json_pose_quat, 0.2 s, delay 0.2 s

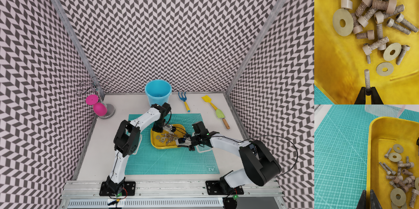R 225 -64 62, -2 79 -61, 98 14 15, 7. L 339 63 57, 1 0 -100, -95 30 -1, 9. Camera -87 66 882, 63 1 -78, -1 -100 -2
{"right": {"position": [0.225, -0.064, 0.062], "rotation": [0.284, -0.564, -0.700, -0.335], "gripper": 0.007}, "left": {"position": [0.339, 0.063, 0.057], "rotation": [0.003, -0.591, 0.806, -0.002], "gripper": 0.009}}

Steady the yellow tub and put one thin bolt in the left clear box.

{"right": {"rotation": [0.283, -0.563, -0.700, -0.335], "gripper": 0.003}, "left": {"position": [0.325, 0.087, 0.109], "rotation": [-0.015, -0.598, 0.801, -0.009], "gripper": 0.004}}
